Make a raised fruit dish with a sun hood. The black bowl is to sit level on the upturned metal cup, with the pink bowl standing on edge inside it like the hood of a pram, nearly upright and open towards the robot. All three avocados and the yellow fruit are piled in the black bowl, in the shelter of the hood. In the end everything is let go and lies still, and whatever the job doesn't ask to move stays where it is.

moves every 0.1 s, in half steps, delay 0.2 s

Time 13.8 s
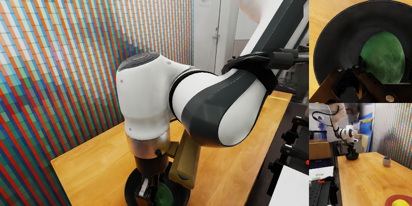C526 R493599312500600501465501406061e591471334

R502498501500500500460
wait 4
R506488510
R511478519
R515482528
R519486532
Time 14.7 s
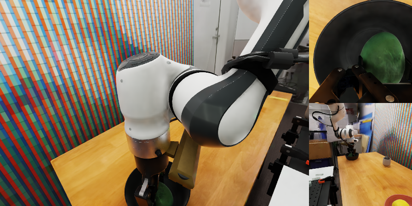C526 R493599312500600501465501406061e592471335

R526494529
R526498524
R525502517
R524504515
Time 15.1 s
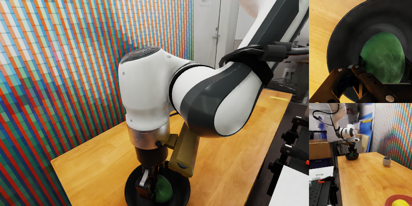C526 R494598317500600501465501406061e593469336

R522506514
R520504513
R518502509
R515498506
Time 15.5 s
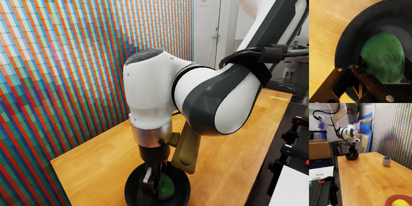C526 R495599319500600501465501406061e593469337

R514496503
R515496501
R515496501498500499514
R513496502498500499510
